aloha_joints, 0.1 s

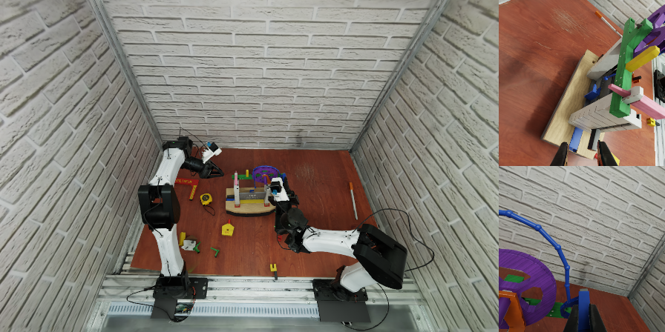R joints 56 88 38 67 61 -39, 327 -85 275, 99 -10 12, -14 -90 41, 9. L joints 2 119 109 -78 58 55, 413 177 204, 5 -84 -53, -82 -34 46, 25. Camera -107 56 915, 62 -1 -79, 1 -100 2
[0.040, 2.079, 1.908, -1.356, 1.006, 0.955, 0.27, 0.983, 1.543, 0.657, 1.164, 1.064, -0.672, 0.10]

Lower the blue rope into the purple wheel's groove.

[0.040, 2.079, 1.908, -1.356, 1.006, 0.955, 0.27, 0.972, 1.586, 0.628, 1.179, 1.053, -0.677, 0.00]
